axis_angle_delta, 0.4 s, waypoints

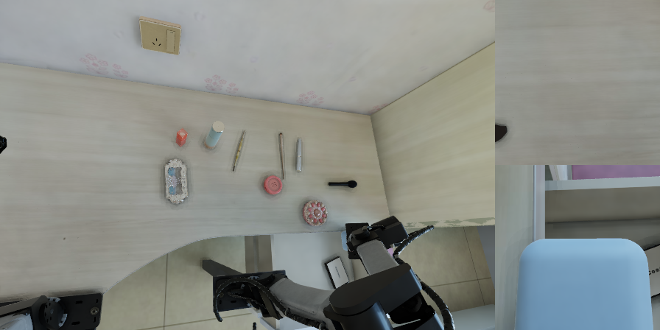R 111 -586 32, -3 -60 -80, -100 4 0, 61. L 279 269 309, 47 -2 -88, -4 -100 1, 93. Camera 146 8 705, 27 -32 -91, -4 -95 32

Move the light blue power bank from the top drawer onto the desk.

right position: 8.8 -2.0 2.9; rotation: -0.55 0.22 -0.81 2.8; gripper: 3.7
left position: 0.0 0.0 0.0; gripper: 9.3
